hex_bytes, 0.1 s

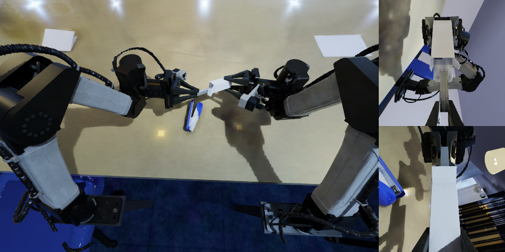R 113 433 350, -98 1 20, 6 -94 35, 31. L 8 406 295, 99 1 -13, 5 -94 34, 10. Camera 556, -2 91 41, 100 2 0

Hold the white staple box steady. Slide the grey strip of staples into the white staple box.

8027FF808803808802BEB8058067FD800800800F69
